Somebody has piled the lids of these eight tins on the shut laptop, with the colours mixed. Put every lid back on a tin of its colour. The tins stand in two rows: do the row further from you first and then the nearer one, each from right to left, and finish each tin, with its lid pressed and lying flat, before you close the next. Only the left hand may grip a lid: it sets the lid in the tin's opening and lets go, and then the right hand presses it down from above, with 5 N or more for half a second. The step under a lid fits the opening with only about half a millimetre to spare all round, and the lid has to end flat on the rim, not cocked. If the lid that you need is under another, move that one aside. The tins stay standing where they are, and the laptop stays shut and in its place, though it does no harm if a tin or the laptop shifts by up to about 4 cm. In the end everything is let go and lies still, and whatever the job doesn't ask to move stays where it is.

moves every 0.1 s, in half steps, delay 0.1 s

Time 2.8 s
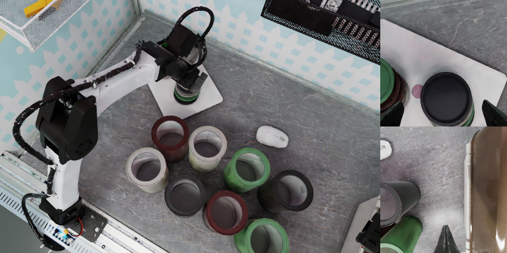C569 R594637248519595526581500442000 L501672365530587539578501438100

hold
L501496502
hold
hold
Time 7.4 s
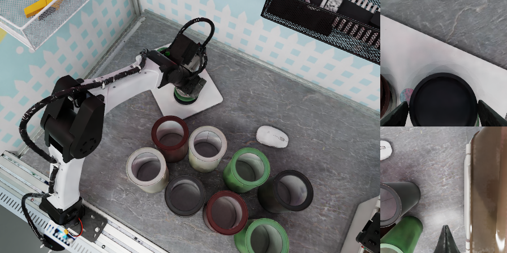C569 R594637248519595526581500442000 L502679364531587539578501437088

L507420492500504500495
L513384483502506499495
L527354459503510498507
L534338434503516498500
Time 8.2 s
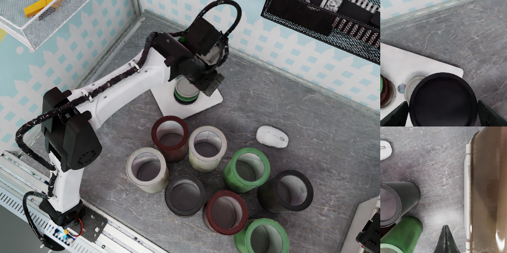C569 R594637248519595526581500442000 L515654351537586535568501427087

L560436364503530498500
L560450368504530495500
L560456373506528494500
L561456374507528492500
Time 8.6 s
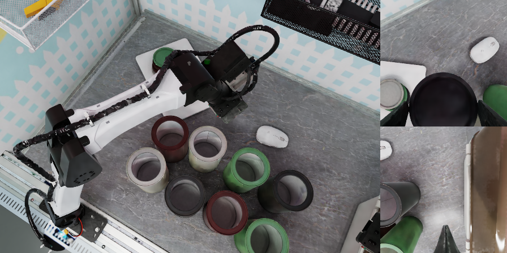C569 R594637248519595526581500442000 L531649325543587526551500414087

L565454377507528489500
L569454379507528489500
L573454382506528487500
L579456385508528486500
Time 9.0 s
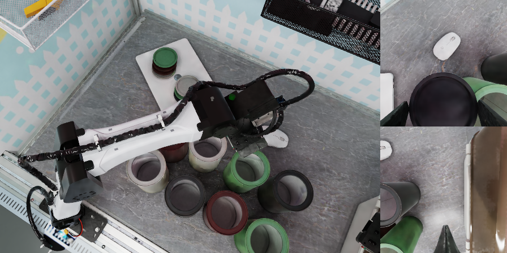C569 R594637248519595526581500442000 L541648305548586519536500407087

L582472386506528490500
L580488387503528494500
L573500398502526496500
L560504408503522498500
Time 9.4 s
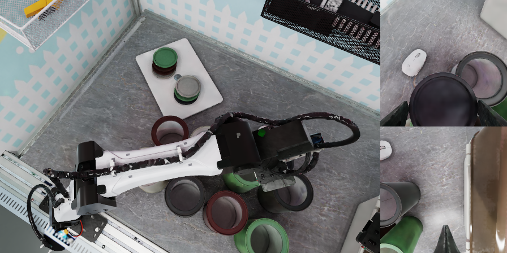C569 R594637248519595526581500442000 L556645284556582511519500402087

L542506432503518498500
L528506452503514498500
L512504477503508498500
L508500491502504496500
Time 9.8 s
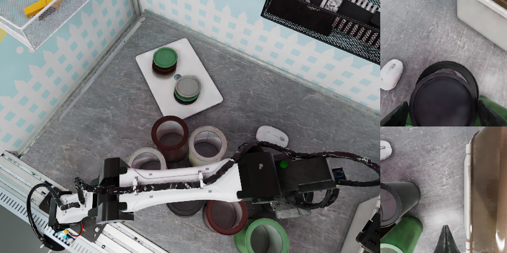C569 R594637248519595526581500442000 L563650270556583505509500400087

L506494503
L505496504
L503492505
L503488505
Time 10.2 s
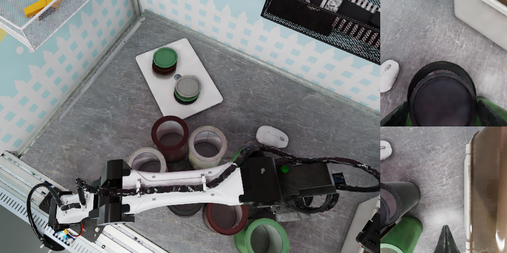C569 R594637248519595526581500442000 L564651269556582505508500400087

L502484508
L501486506
L500486507
L500486504
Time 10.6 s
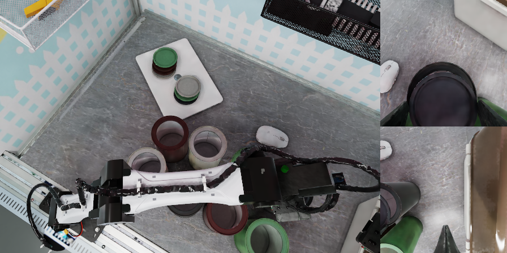C569 R594637248519595526581500442000 L564651269557582505508500400087

L500486504
L500484504
L500484504
L498484504
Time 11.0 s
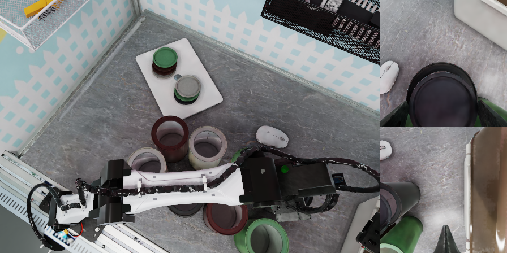C569 R594637248519595526581500442000 L564651269557582505508500400087

L498486504
L498486504
L498486504
L498486504
L498486504
L498490501
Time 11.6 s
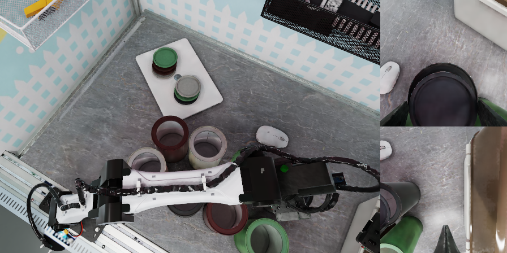C569 R594637248519595526581500442000 L564650270558581505508501400087

L500496500
hold
hold
L500504500
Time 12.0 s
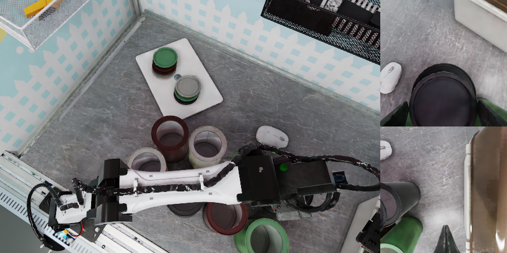C569 R594637248519595526581500442000 L564649270558581505508501400087

L500504500
L500504500
L500504500
hold
L500504500
hold
R500500500500500500507 L502504499
L503506498
L507512500
L512518500
L516522500
L521526500
L519532501
L516542500
L512544500
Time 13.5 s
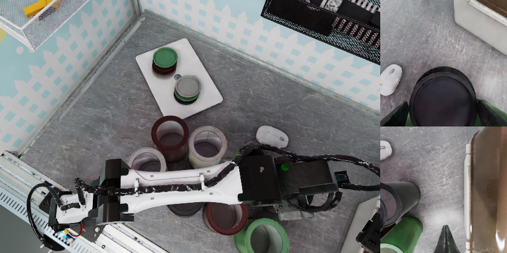C569 R594637248519595526581500442000 L565649270560580506508501400087

L509546499
L504548500
L500542500
L499530498
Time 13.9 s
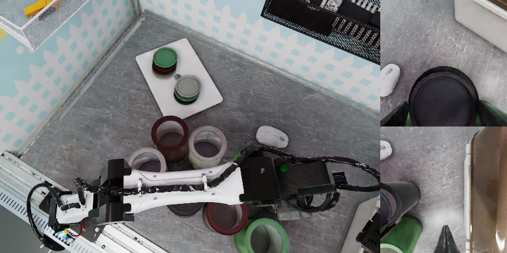C569 R594637248519595526581500442000 L565653270558581505508501400087

L497520499
L492520498
L492516498
L492512498
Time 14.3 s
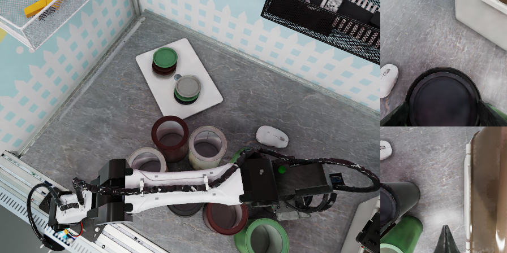C569 R594637248519595526581500442000 L566654270560580506508501400088

L492512498
L492512498
L492512498
L492510498
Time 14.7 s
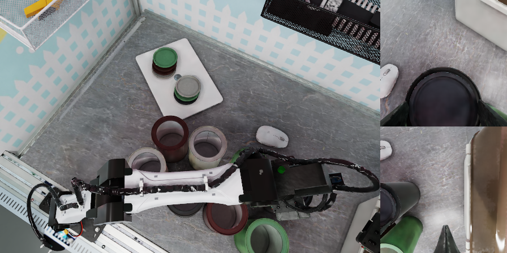C569 R594637248519595526581500442000 L566654270560580506508501400088

L494510497
L495506499499500505514
L496504498500502507512
L497502499500500507508
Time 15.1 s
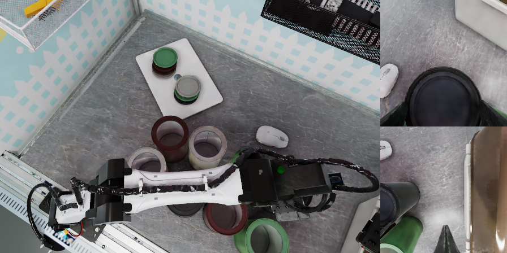C569 R594637248519595526581500442000 L565654270559580506508501400095

hold
L506498499
L506498499
L506482499
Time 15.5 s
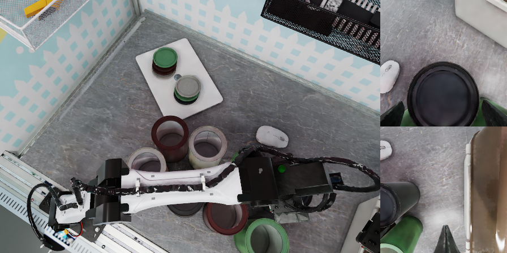C569 R594637248519595526581500442000 L563652270557582505508501400099

L506468499
R498500504500498500500 L500464504
R494502506 L494472510
R477504520498490501500 L480492530499494505500
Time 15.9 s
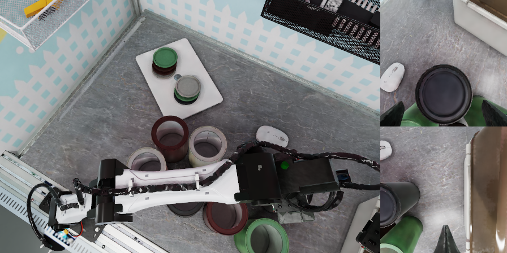C569 R594637248519595526581500442000 L563644270559581506508501400099

R461510532497482502500 L469502550499488505500
R434516554495472503500 L450502582499480505500
R418522570491464505500 L436488602500474500500
R410526580490462503500 L433462620501470490500
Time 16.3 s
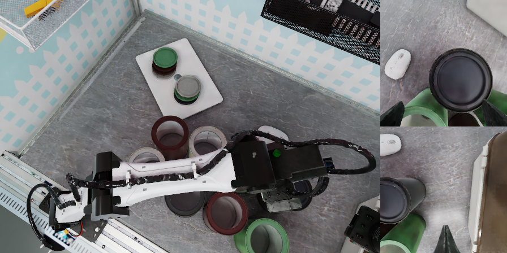C569 R587639253515595526587500451000 L555650278550586508514501401099

R409520583490462503500 L435450628503468485500
R419512575494466501500 L437452631504466484500
R429506569496470500500 L439462630504466486500
R449504548496478500500 L435474628502468492500
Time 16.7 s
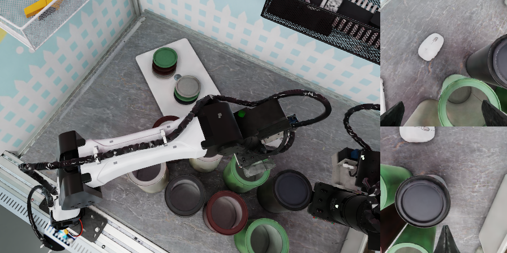C569 R572644265507597523596500471000 L541646299548586517531502405099

R463502535497484499500 L435478628502468492500
R478498517497490499500 L431478628502468492500
R485496511498494501500 L427478625503470494500
R491494508 L429474624502470492500
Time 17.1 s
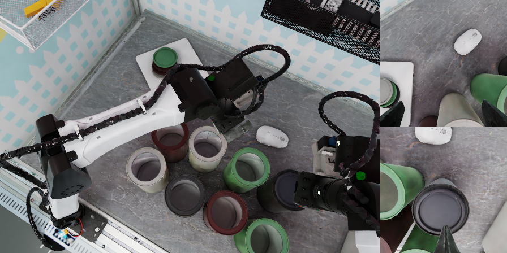C569 R567645270505597522598500478000 L527647321542587526549502413099

R491496505 L429474624503472494500
R492498502 L428478623501472495500
R492496502 L429480624501472495500
R492498502 L434500626500474496500
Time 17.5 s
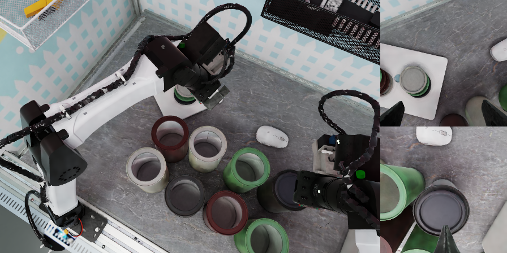C569 R567645271505597522598500479000 L512645342537586535566502425099

R494498501 L434532626497474499500
L437570622494476501500
L439586618494476501500
L446588622497478499500
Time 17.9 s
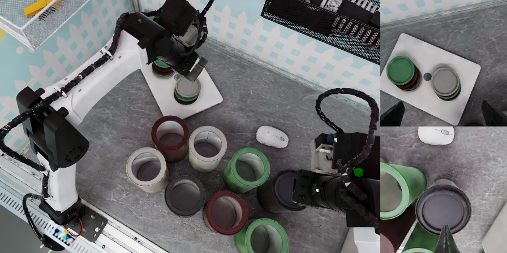C569 R566644271505598522598500480000 L497649362529587540578502437099

L448586625501478497500
L455578621502478496500
L460572615504480495500
L475554593506484494500
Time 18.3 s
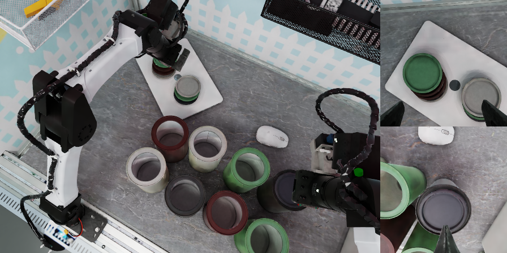C569 R566644271505598521598500480000 L485664379521589540586502449099

L487544573508488493500
L500528548508494493500
L511518535508498493500
L513514527506498494500
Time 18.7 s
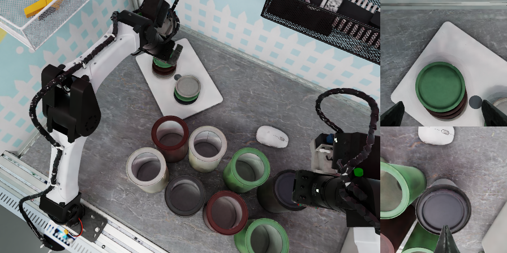C569 R566644271505598521598500480000 L481670387519589542589502454099

L513518523503498494500
L511520519
L510520517
L509520516
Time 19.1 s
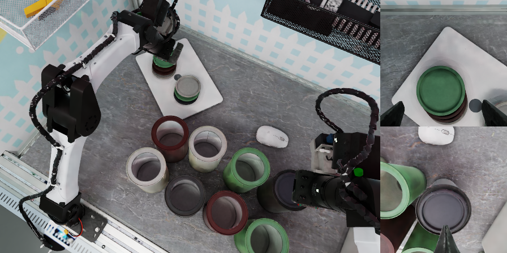C569 R566644271505598521598500480000 L481669388520588543589502454099

L507522517
L506518515
L506506510
L505490509
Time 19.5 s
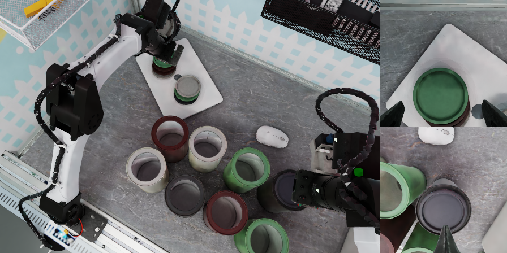C569 R566644271505598521598500480000 L481674389519589542589502455099

L506482506
L505486504
L500494500
hold
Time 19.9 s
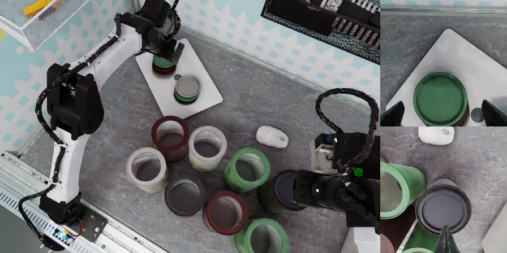C569 R566644271505598521598500480000 L482672390521588544590501455099

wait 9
R500510500
R498520501501498497500
R496536500 L496502500
R494550497 L494504501
R497546495 L492510502
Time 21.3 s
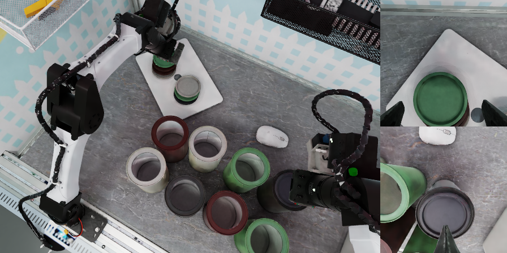C569 R565648271504598521598500481000 L482672390521588544590501456099

R501536497 L495514503
R502526496503500498500 L499518503
R501522490500500500500 L502518503
R499526478491500501500 L504520502
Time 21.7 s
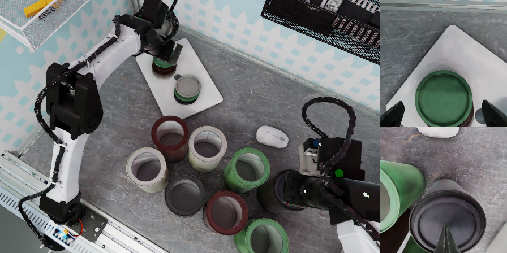C569 R564654271504598520598500482000 L480675390520588543590501456099

R497540463482500501500 L504518502
R494552450474500503500 L505512504
R493566440466500506500 L506510506
R493564440464500505500 L506508506
